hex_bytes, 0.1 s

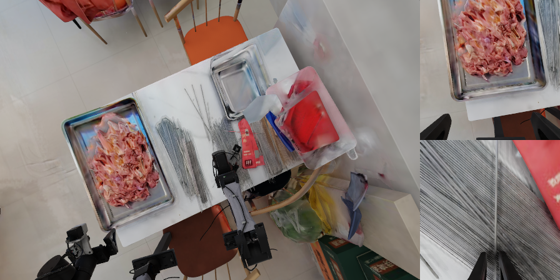R 92 1011 -47, 16 94 29, 88 0 -48, 15. L -381 717 -294, -11 90 43, 96 -1 26, 92. Camera 1031, 0 100 5, 100 0 0

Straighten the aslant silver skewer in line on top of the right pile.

8098038037F880A7F5E3C800800800800800800000
